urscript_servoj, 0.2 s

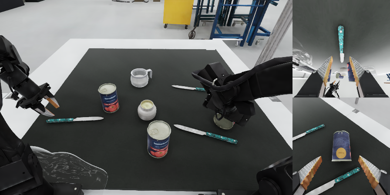R joints 27 76 35 -26 40 58, 276 -275 103, 53 -47 -71, -66 -75 0, 90. L joints 30 109 71 -62 22 -63, 283 376 73, 3 -40 -92, 100 9 0, 43. Camera -123 -1 491, 76 3 -65, 4 -100 0
servoj([0.4639, 1.3310, 0.6044, -0.4537, 0.7003, 1.0118]) # right
rq_move(1) # right
servoj([0.5164, 1.8997, 1.2320, -1.0833, 0.3884, -1.1030]) # left
rq_move(135) # left

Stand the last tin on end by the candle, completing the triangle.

servoj([0.3868, 1.4369, 0.5402, -0.1459, 0.6289, 0.8674]) # right
rq_move(0) # right
rq_move(137) # left
